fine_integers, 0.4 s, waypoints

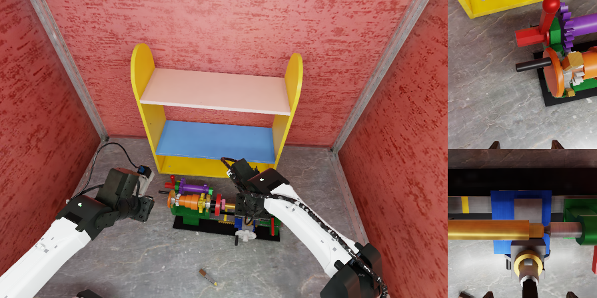R 283 -124 187, 22 -2 -98, -7 -100 0, 52. L 285 201 217, 56 -16 -81, -26 -97 1, 36. Camera -60 -33 882, 66 0 -75, 4 -100 3
28350,-12402,18720,31105,-1040,3417,5168,28545,20143,21653,28869,-3806,9270,3615

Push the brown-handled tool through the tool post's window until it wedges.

28637,-12267,19146,31098,-1047,3431,5148,24625,16194,18711,28271,-9579,7454,2970
